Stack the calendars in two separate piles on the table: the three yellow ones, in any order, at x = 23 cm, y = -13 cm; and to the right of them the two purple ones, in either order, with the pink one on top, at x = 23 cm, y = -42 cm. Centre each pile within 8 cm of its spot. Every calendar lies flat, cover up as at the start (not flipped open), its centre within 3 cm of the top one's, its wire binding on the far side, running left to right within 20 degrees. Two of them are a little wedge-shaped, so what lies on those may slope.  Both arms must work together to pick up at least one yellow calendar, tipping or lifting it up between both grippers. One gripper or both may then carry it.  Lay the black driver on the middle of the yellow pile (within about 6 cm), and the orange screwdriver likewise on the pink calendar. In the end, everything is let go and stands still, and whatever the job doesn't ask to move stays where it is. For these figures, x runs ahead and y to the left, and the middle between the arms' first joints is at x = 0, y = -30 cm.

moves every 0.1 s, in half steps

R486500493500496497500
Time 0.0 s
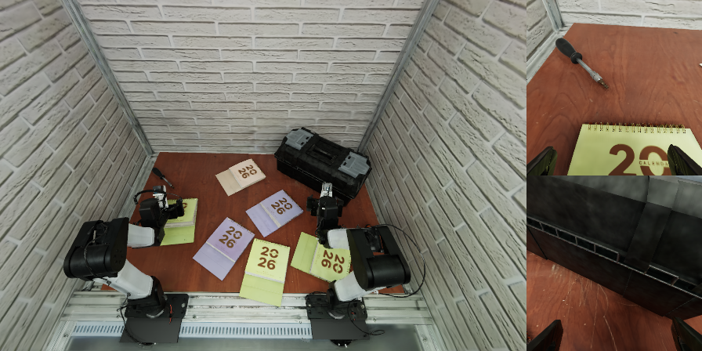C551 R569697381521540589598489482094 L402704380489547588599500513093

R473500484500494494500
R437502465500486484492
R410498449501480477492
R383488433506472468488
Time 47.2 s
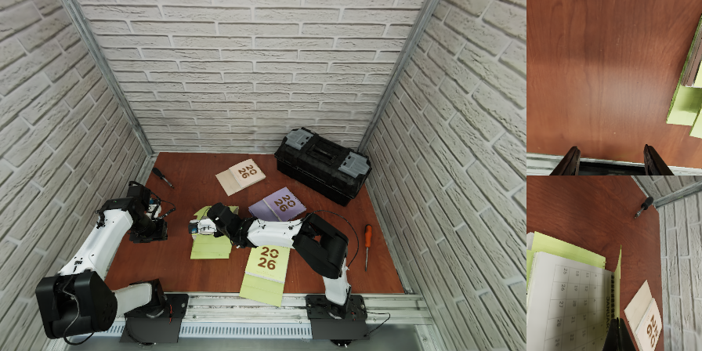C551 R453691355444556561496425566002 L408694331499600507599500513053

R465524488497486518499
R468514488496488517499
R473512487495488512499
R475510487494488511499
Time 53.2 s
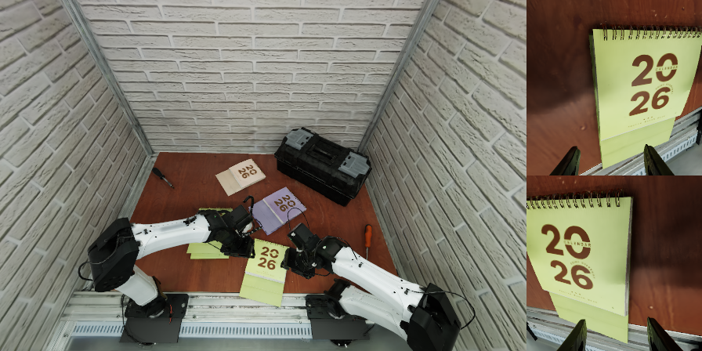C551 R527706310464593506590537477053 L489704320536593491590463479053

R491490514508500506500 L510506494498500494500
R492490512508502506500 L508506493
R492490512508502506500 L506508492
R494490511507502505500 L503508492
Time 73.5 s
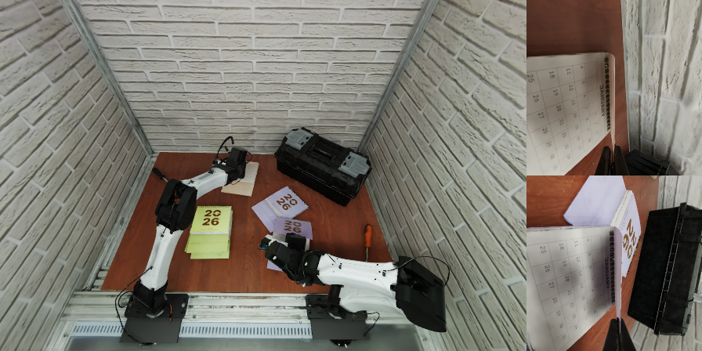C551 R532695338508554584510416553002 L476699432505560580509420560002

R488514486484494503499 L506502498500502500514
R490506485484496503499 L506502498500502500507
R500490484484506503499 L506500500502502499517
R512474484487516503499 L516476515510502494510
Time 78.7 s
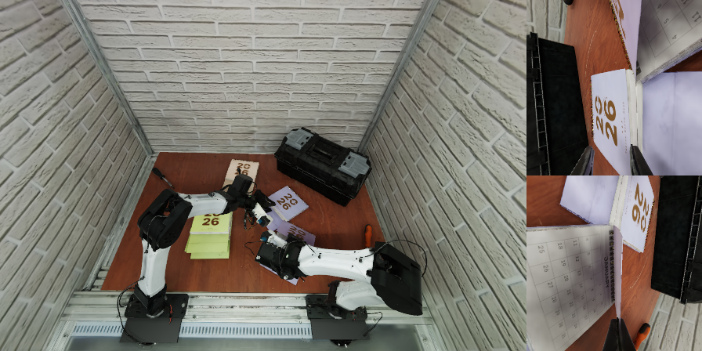C551 R534697335525563574535423554002 L514704372581556516452580465029

R564506500503518482499
R564506500503518482499
R562504498503518482499
R562504498501518483499
R564506500503518482499
R564506500503518482499
R564506500503518482499
R500500500500500500499 L500500500500500500500
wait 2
R505500503
R507500505503506503499
R505498503503506503499
R503496503503506500499
R500492500504504499499
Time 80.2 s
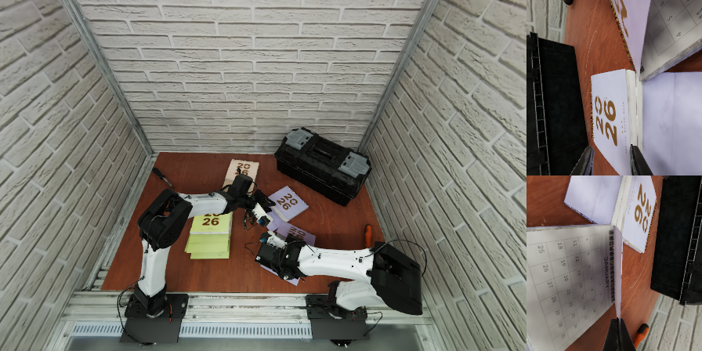C551 R534698334525563574532423555002 L514704372581556516452580465029

R503482497508506493499
R507472496509508489499
R525472502508514491499
R545474509509518492499
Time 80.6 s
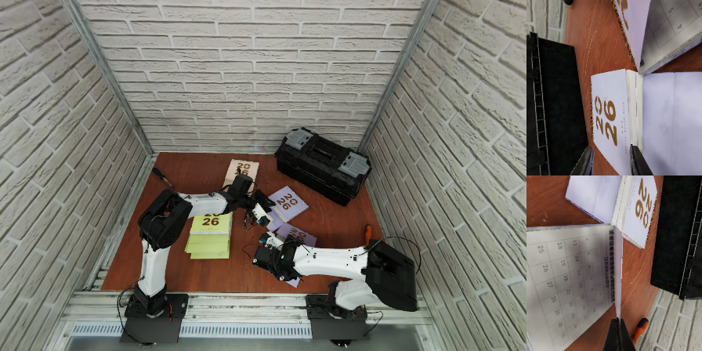C551 R534697333529563572533423554002 L514704372581556516452580465029

R553476515509518492499
R558478518509516492499
R553480518511512491499
R544482514512508489499
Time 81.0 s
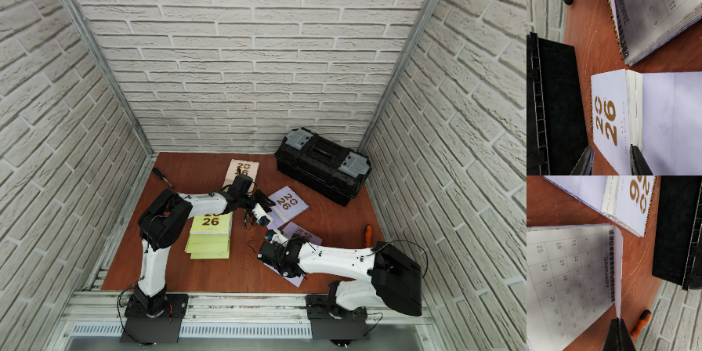C551 R539697333532564569538424553002 L514704372581556516452580465029

R533484514512506489499
R526482514512504489499
R522480516512504489499
R519478515513502491499
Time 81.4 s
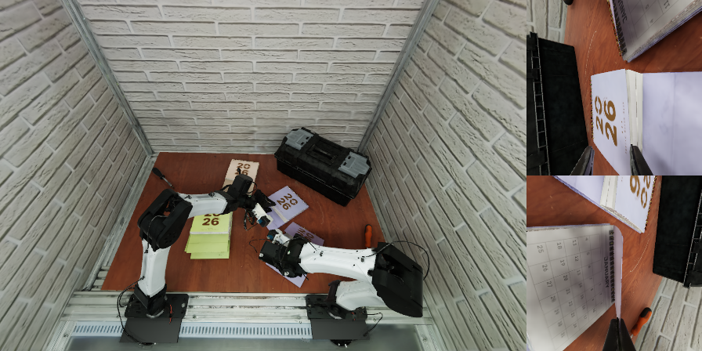C551 R540698333534564568538424553002 L514704372581556516452580465029

R519478515513502491499
R519478515513502491499
R516478515512502489499
R513480515512500489499
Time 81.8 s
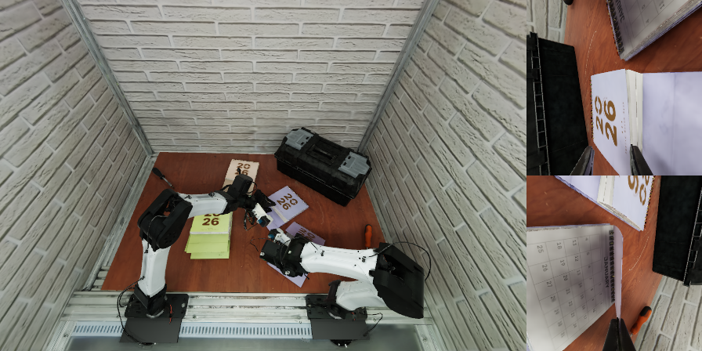C551 R542697333535564568538424552002 L514704372581556516452580465029

R511482512511500491499
R505482512512498492499
R499482511513498497499
R493480514513498499499
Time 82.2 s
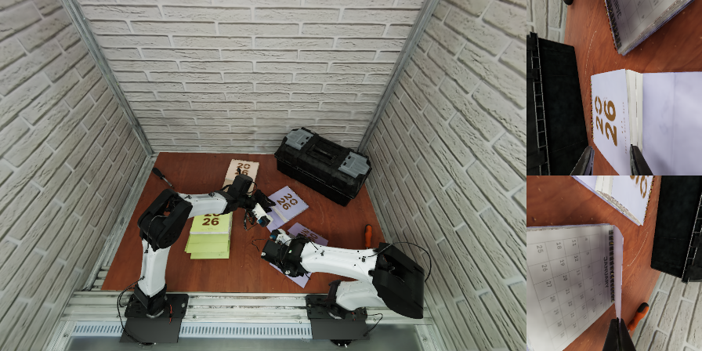C551 R544698333537564567536423553002 L514704372581556516452580465029

R493480514513498499499
R492480515513498499499
R491482514511498501499
R491486511510498502499
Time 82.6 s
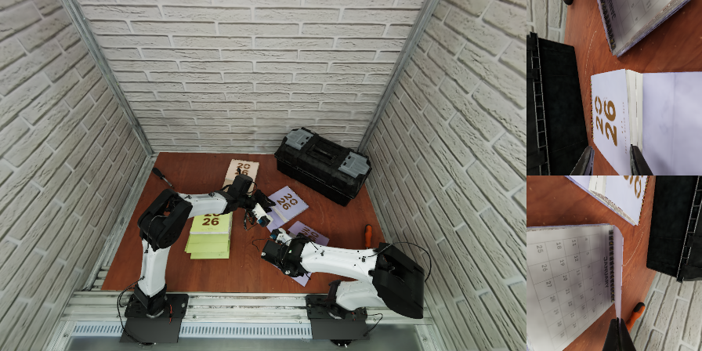C551 R544696334539561569535421551002 L514704372581556516452580465029

R489488509507498502499
R490492506505500503499
R490494506
R490496504
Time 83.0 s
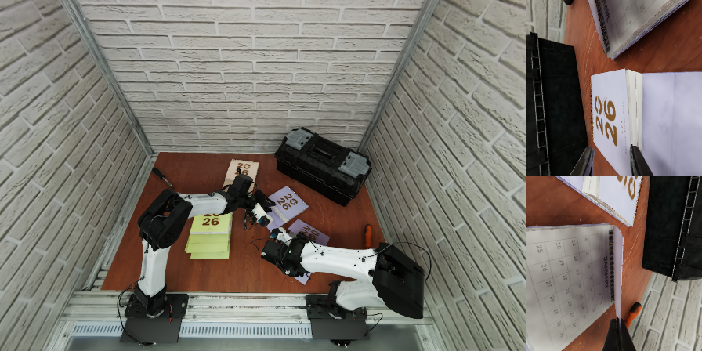C551 R544696335539559570534420549002 L514704372581556516452580465029

R490498504
R493500501
R494502500
R497502500
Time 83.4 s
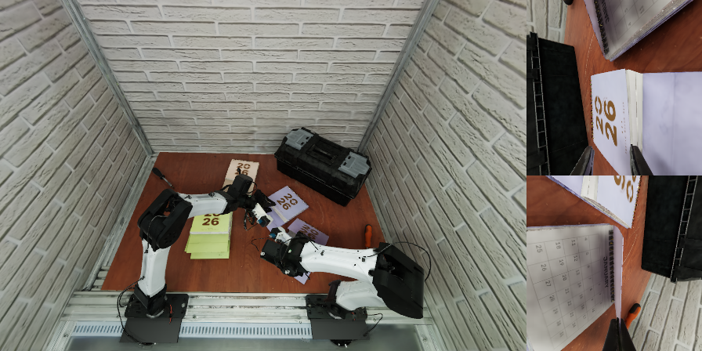C551 R544695335539559571534419549002 L514704372581556516452580465029

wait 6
L503514503
L505528506
L509542511498498501500
L515544514
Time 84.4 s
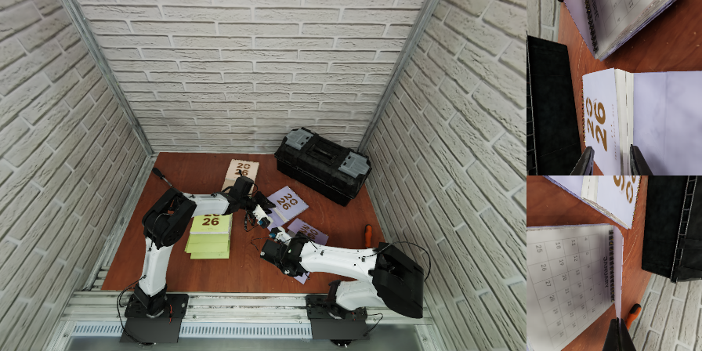C551 R543695335538559571534419548002 L514709372580558515450579464029

L517532517
L520520520
L515506517
L509498513
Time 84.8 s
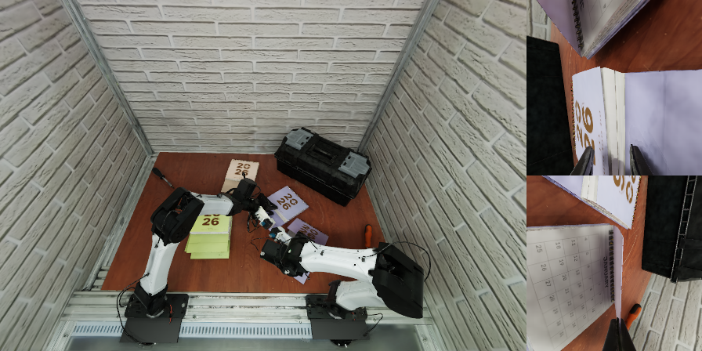C551 R543695335538559571535419548002 L516714374580558515450579464029

L504494507
L502494506
L502494506
L502496506
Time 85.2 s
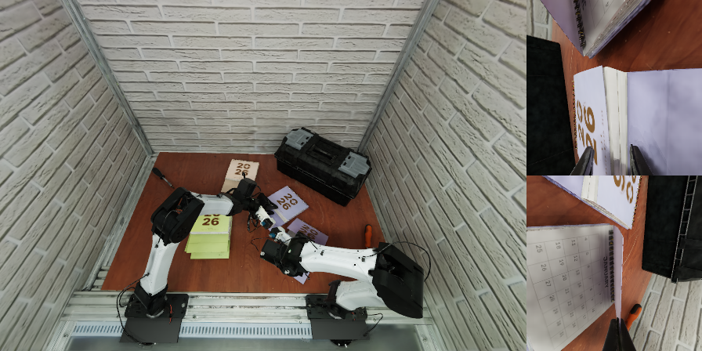C551 R543695335538559571535420548002 L517713374581557516450579464029

L505496509
L509498511
L516498512
L519502513
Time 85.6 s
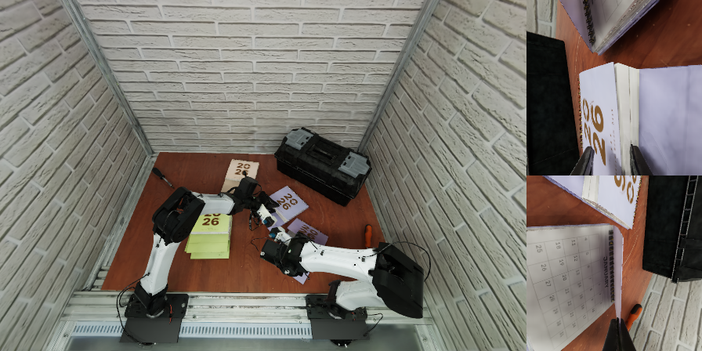C551 R543695335538559571535420548002 L519712376581556517452581465029

L518506511
L516510510
L512508508
L512502508
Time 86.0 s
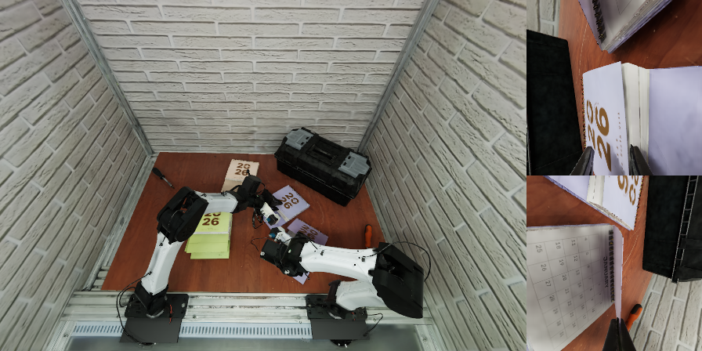C551 R543695335538559571535420548002 L522712379581555517452581466029

L508496506
L505494503
L503488500
L503482500
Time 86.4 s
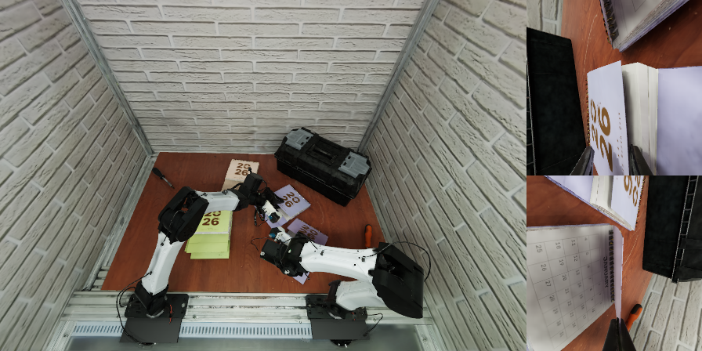C551 R543695335538559571535420548002 L523710380581555517452581466030

L503476500
L505466503
L514456509497500503494
L520452517497500503494
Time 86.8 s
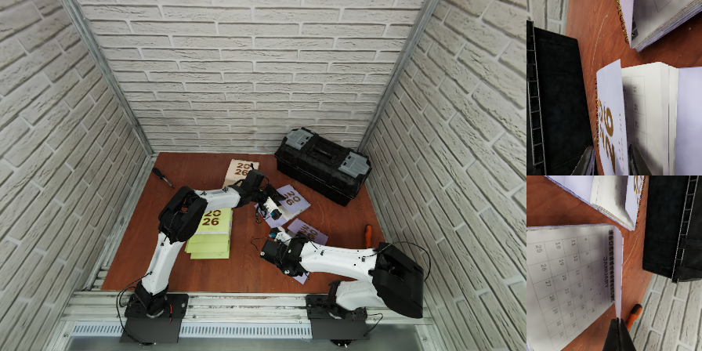C551 R543695335538559571535420548002 L525706381581556517452581466028

L520458517497500503472
L516476515494500505476
L503506503491500508491
L497516497491500508500
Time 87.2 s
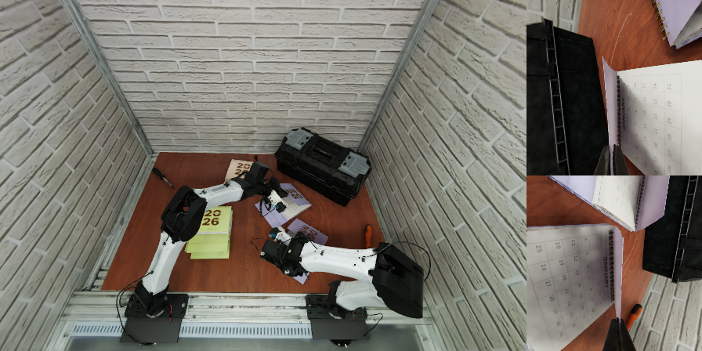C551 R543695335538559571535420548002 L529699385582555517452581466002

L492494494494500505500
L489476494
L482440489
L475404487
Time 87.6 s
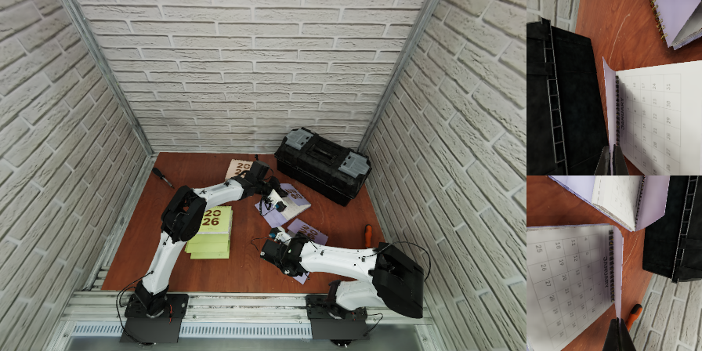C551 R543695335538559571535420548002 L529698384580557516451579464002

L463356482
L455310479
L448282471506500495499
L437278465508498493499
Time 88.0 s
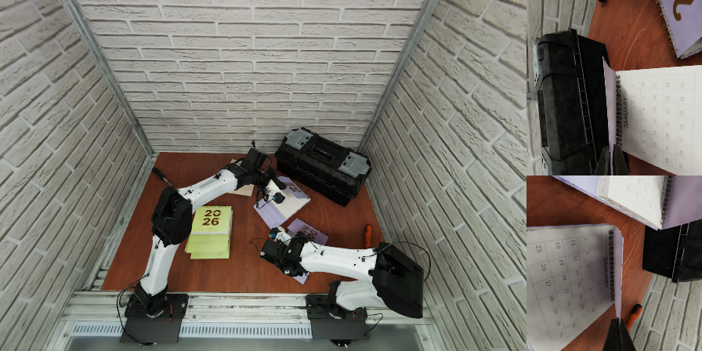C551 R543695335538559571535420548002 L525681382579559515449577462002

L428296451506496495499
L424314441
L436334445502494499499
L451342453502492499499
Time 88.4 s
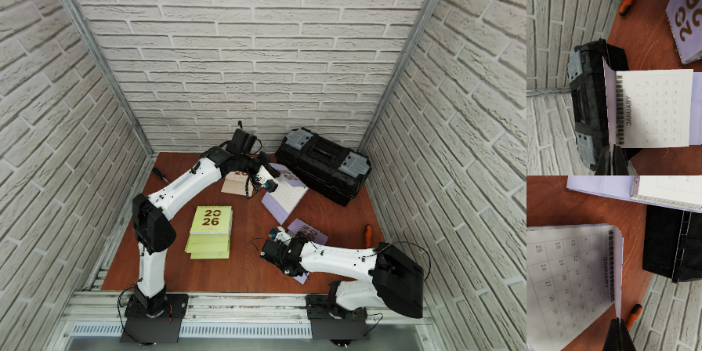C551 R543695335538559571535420548002 L517654376580558518451579463002

L466374464502492499499
L474402470502494499499
L480442477
L487468482
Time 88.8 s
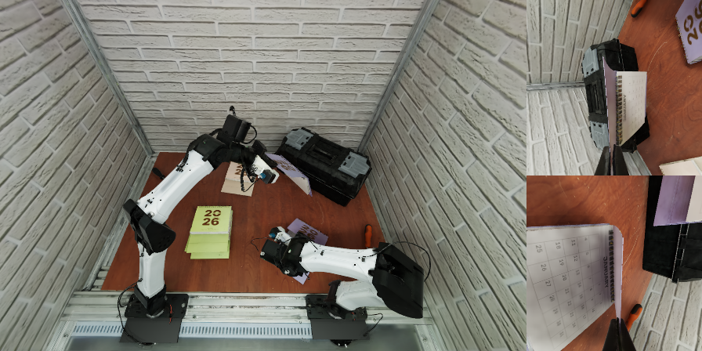C551 R543695335538559571535420548002 L513639373579557522453579461002

L491482487
L494484490
L496478493
L499474496505500493499
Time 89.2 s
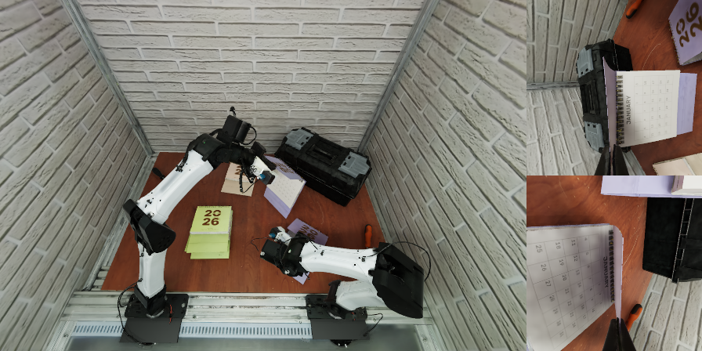C551 R543695335538559571535420548002 L513640372577560521451577459002

L500474497505500493499
L500474497506500495499
L500474497506502495499
L499476496506502495499
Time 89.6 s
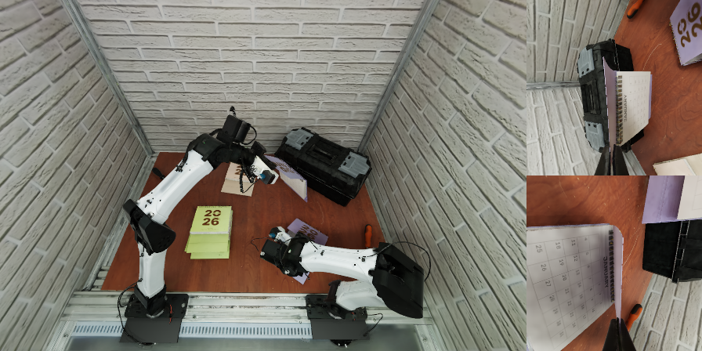C551 R543695335538559571535420548002 L513640373578559521452577459002

L499478496506502495499
L499482496
L499484496
L500492497
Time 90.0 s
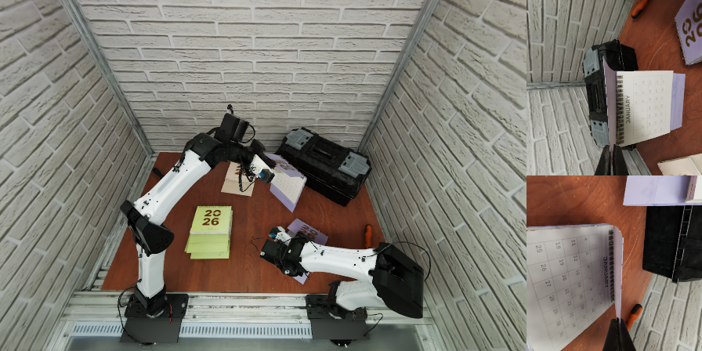C551 R543695335538559571535420548002 L512636372579557523454580461002

hold
L503508500
L502512499
L500512497
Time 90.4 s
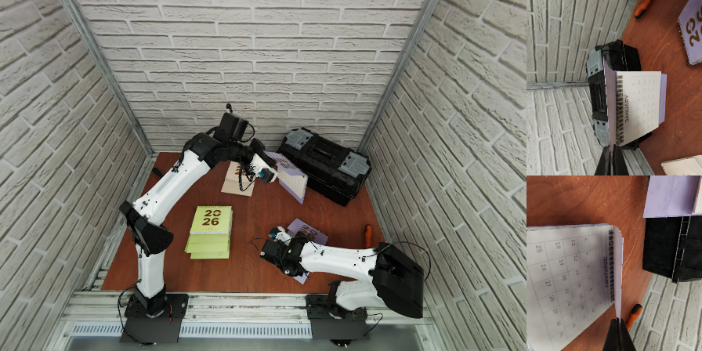C551 R543695335538559571535420548002 L513635372580556523455581462002

L500514500
L500512500
L500510500
L498510501
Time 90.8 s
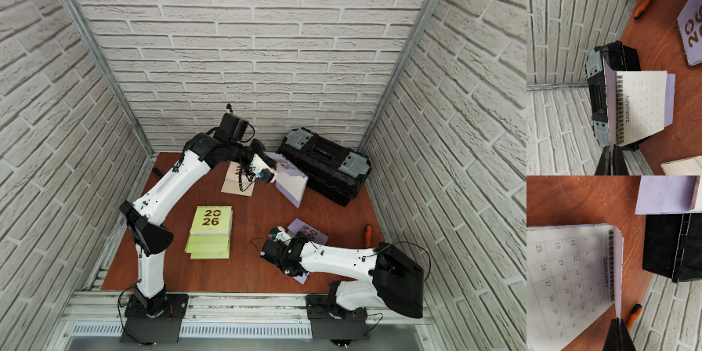C551 R543695335538559571535420548002 L513636372580556523454580462002

L500510500
L500508500
L498506501
L500504500
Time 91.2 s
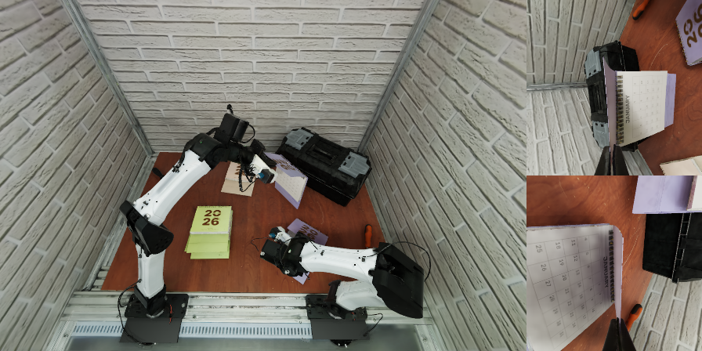C551 R543695335538559571535420548002 L513636372580556522454580462002

L500504500
hold
hold
hold
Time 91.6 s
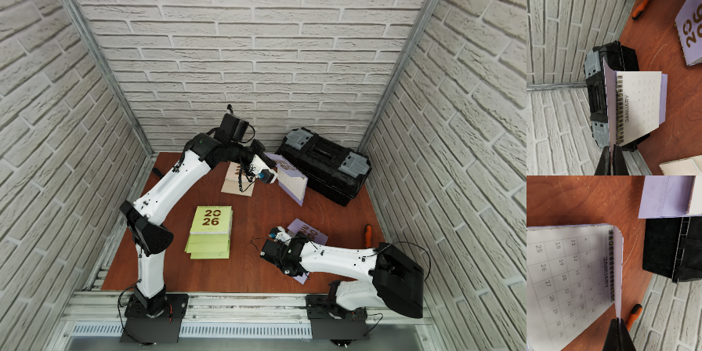C551 R543695335538559571535420548002 L513636372579557522454580462002

hold
hold
hold
hold
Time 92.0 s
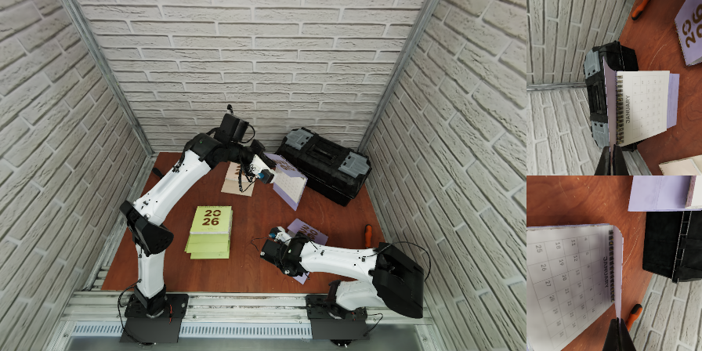C551 R543695335538559571535420548002 L513636372579557522454580462002

hold
hold
hold
hold
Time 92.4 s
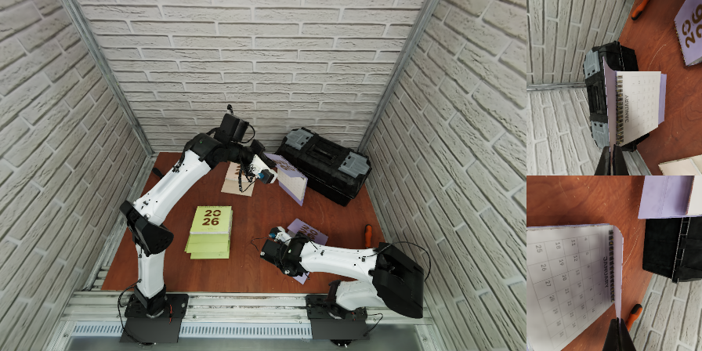C551 R543695335538559571535420548002 L512636372579557522453580462002

hold
hold
hold
hold
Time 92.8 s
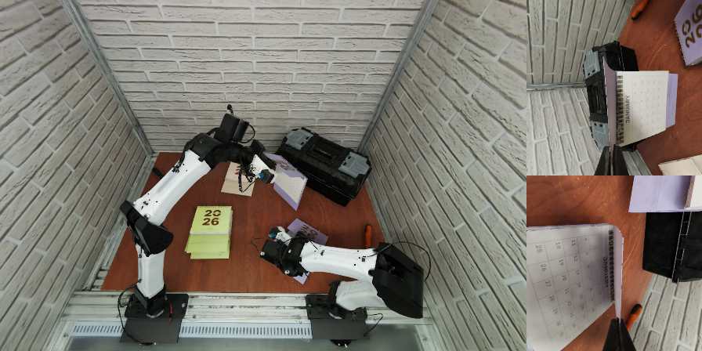C551 R543695335538559571535420548002 L512636372579557522453580462002

hold
hold
hold
hold
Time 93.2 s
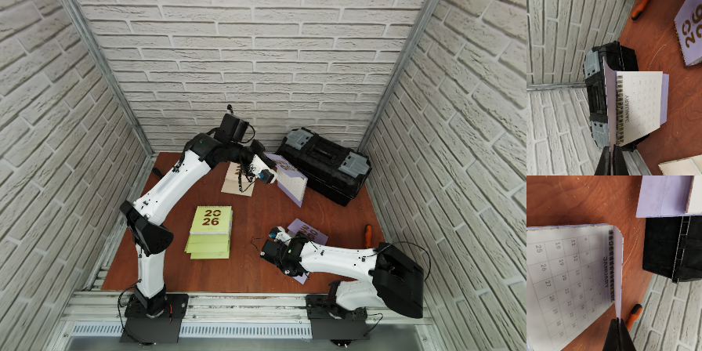C551 R543695335538559571535420548002 L512636372579557522453580462002

hold
hold
hold
hold
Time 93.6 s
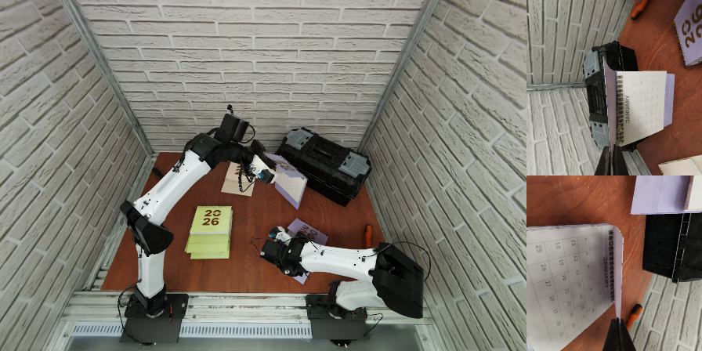C551 R543695335538559571535420548002 L513637372579557522453580461002

hold
hold
hold
hold
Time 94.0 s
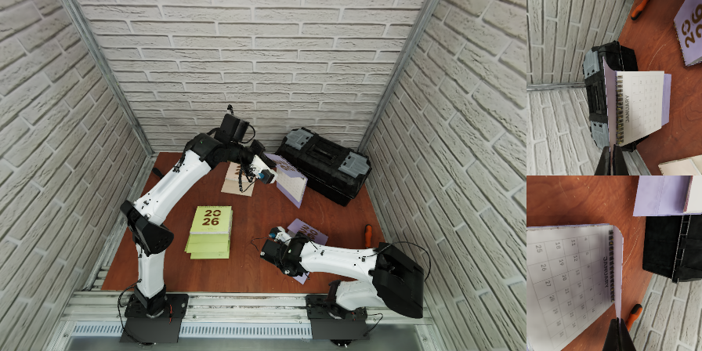C551 R543695335538559571535420548002 L513637372579557522453580461002

hold
hold
hold
hold
R491500502500492500499
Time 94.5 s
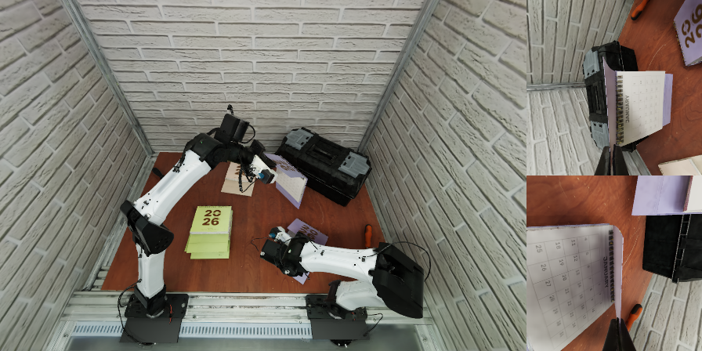C551 R543695335538560571535420549002 L513637372579557522453580461002

R486500505500486500499
R468498512500468500499
R449496518500454500499
R433498524502440499499
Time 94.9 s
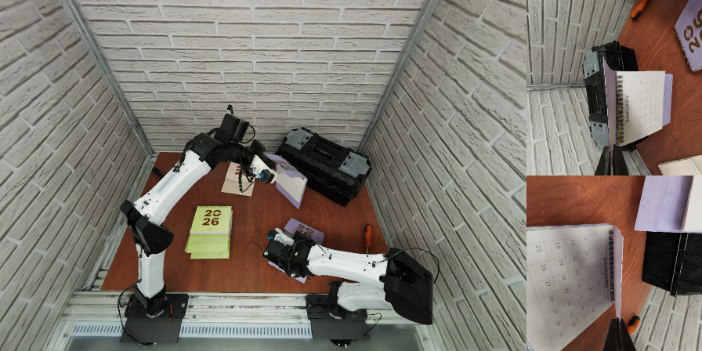C551 R541695336530560574531420552002 L513637372579557522453580461002

R419500529500430497499
R425508526500442497499
R432510525502458499499
R448510519504476502499
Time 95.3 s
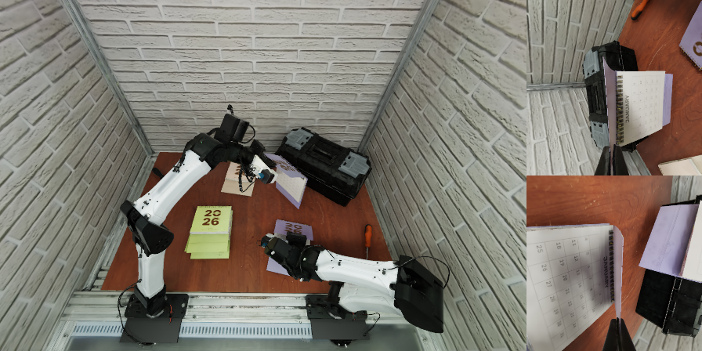C551 R532697338509561579512421560002 L513637372579557522453580461002

R465514515504486505499
R477514510502492506499
R483510507502496506499
R484506506500496506499
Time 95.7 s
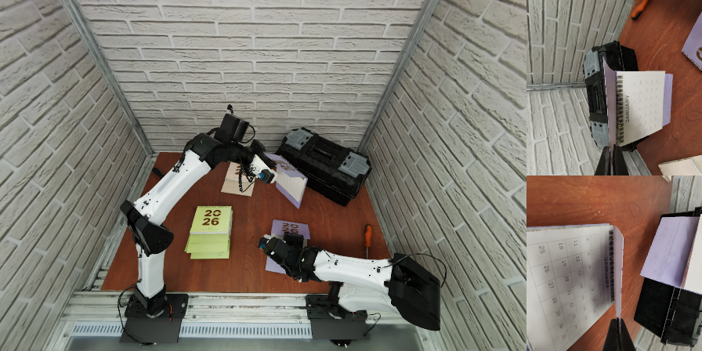C551 R530698339506560580509420559002 L513637372579557522453580461002

R484504506500498506499
R486504505501498507499
R486504505501498507499
R487502503501498507499
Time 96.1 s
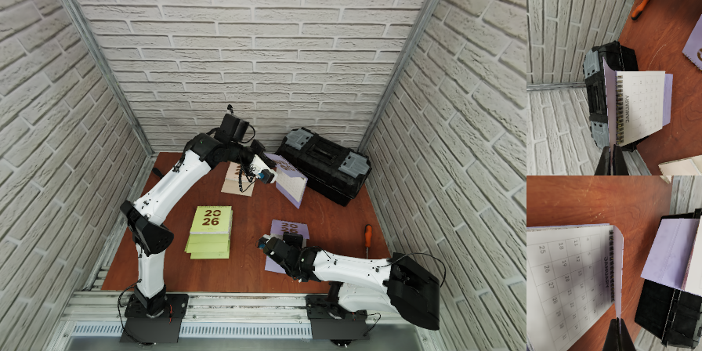C551 R529698339505560580509420559002 L513637372579557522453580461002

R490502504
R493500504
R494500502
R494500502
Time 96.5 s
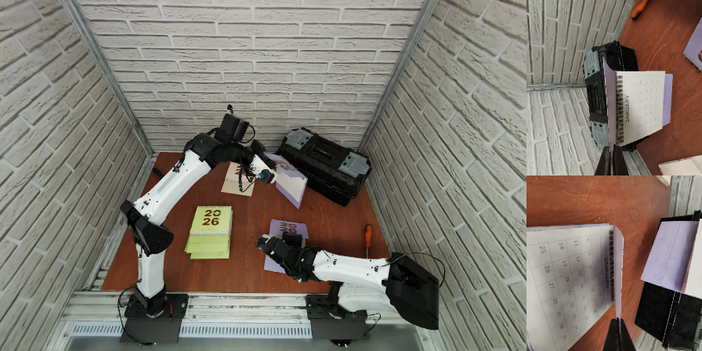C551 R528699340504560580510420559002 L513637372579557522453580461002

hold
hold
hold
hold
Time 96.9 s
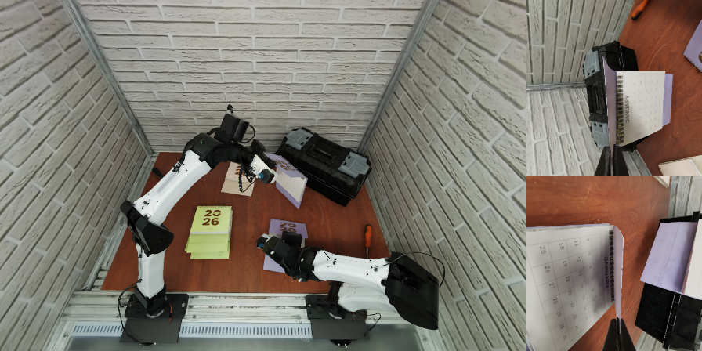C551 R528699340504560580511420559002 L513637372579557522453580461002

hold
R500502497500500500514
R502502499499500498507
R502504499499500498516
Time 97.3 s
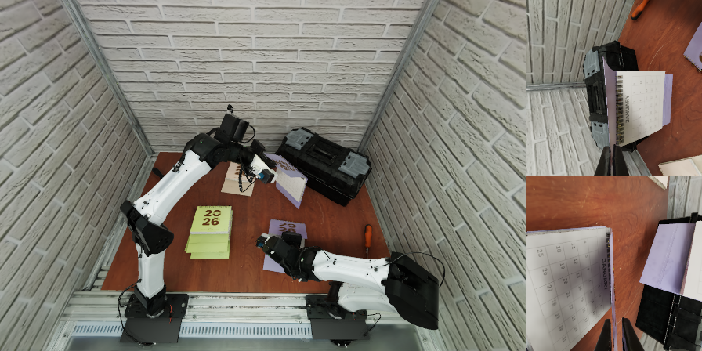C551 R527698340503559581512420559012 L513637372579557522453580461002

R505508496497500497510
R501520483498500494518
R498532473496500495510
R492548448498502494505
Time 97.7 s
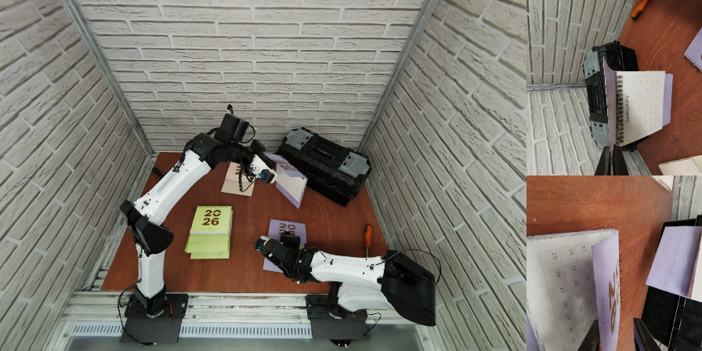C551 R526701338501561579511421560030 L513637372579557522454580461002

R492552433498504494500
R506514431500506494500
R527474437503510495500
R570454486494540505500
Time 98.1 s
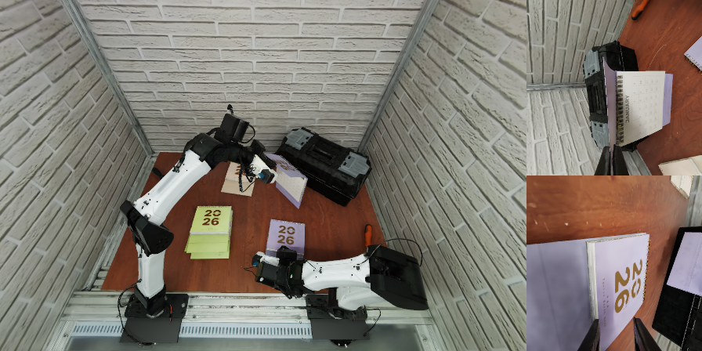C551 R523705326500564577510423564030 L513637372579557522454580461002

R603454527483566515500
R641472555475586520507
R650490550466586522507
R643496539463578527507
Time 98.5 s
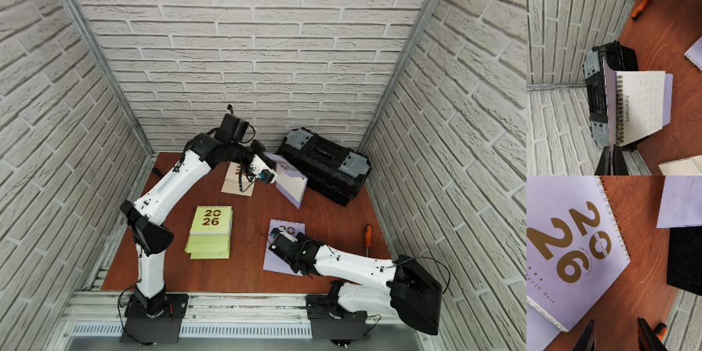C551 R544701337525573564550434556037 L513637372579557522454580461002

R635496536461574534500
R631492531466568540506 L499500490500496500499
R627492530467564545505 L501500480500494500499
R626492522473560548506 L502504442498484501499
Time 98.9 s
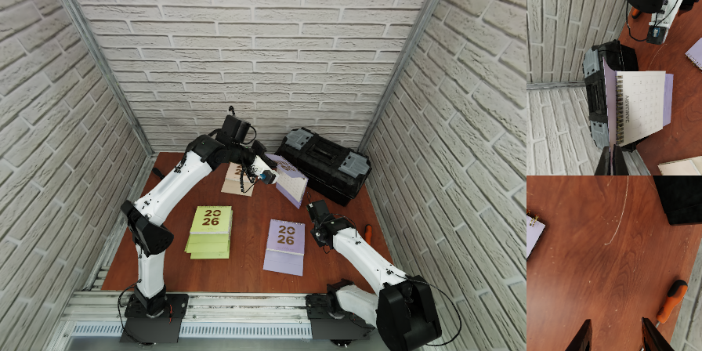C551 R571699344533586539585455527044 L514639371578558523454579460002

R625492521474558552500 L499500405497476500499
R625488515481556554506 L499484362502466496499
R625484512488558556505 L500466346508456491499
R626482504492558555507 L500466348509446489499
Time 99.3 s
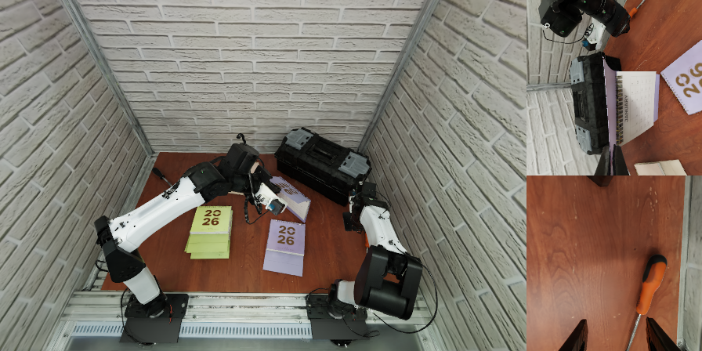C551 R598697348524595521597478489052 L516641346574561530455577455002

R626482496495558555500 L499476357506438489499
R590510493497540545500 L496494371503430492499
R551540495496524535500 L489510382502424496499
R502552493496506525500 L485514386500418497499
